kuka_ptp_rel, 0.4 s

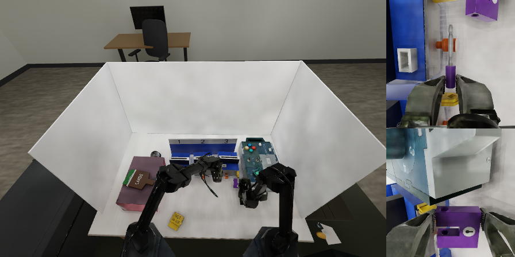R joints 26 25 64 33 -50 88, 330 -217 51, 76 -7 -65, -64 4 -76, 54. L joints -44 37 -3 -5 40 -129, 380 -82 68, 16 -20 -97, -99 3 -17, 14. Camera -123 36 1010, 69 4 -72, 3 -100 -3

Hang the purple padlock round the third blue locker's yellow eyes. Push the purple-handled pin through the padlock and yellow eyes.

R: PTP_REL {A1 -0.27, A2 0.09, A3 -0.02, A4 -0.26, A5 -0.05, A6 -0.01}
R: GRIP(41.7)
L: PTP_REL {A1 0.01, A2 -0.05, A3 -0.14, A4 0.09, A5 0.11, A6 -0.25}
L: GRIP(0.0)
